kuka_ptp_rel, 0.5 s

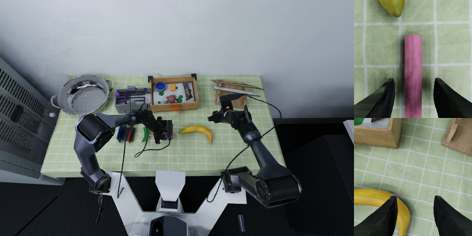R joints 10 64 -41 2 38 -4, 277 -243 169, 52 11 -85, 22 -98 1, 35. L joints -39 106 -54 -36 33 81, 231 17 22, -2 -37 -93, -100 4 1, 39. Camera -142 -29 938, 46 -2 -89, 0 -100 2

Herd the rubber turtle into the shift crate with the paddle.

R: GRIP(35.6)
L: GRIP(0.0)
